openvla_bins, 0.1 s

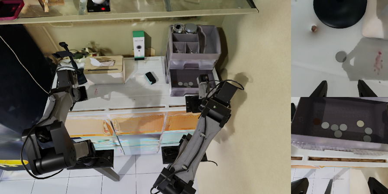R 230 11 736, -1 -19 98, 100 -10 -1, 91. L -336 -9 860, -14 0 99, 96 -22 14, 47. Camera 779, 0 -52 -85

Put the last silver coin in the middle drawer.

128 129 130 130 129 129 254 128 128 127 128 128 128 127
